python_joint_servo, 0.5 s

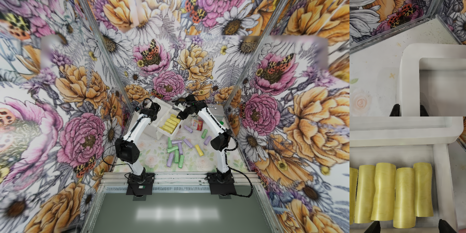R joints 30 122 133 -65 -19 -22, 429 6 269, 32 55 -77, 85 -52 -2, 62. L joints -17 98 97 -69 -44 -71, 388 309 263, 44 59 -68, 86 -50 12, 17. Camera -128 55 901, 65 -1 -76, -1 -100 1
right.servo_j([0.519, 2.134, 2.325, -1.135, -0.331, -0.390])
right.gripper.move(0.062)
left.servo_j([-0.297, 1.705, 1.688, -1.205, -0.774, -1.237])
left.gripper.move(0.017)

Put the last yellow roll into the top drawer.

right.servo_j([0.474, 1.554, 1.625, -1.049, -0.223, -0.257])
right.gripper.move(0.063)
left.gripper.move(0.003)
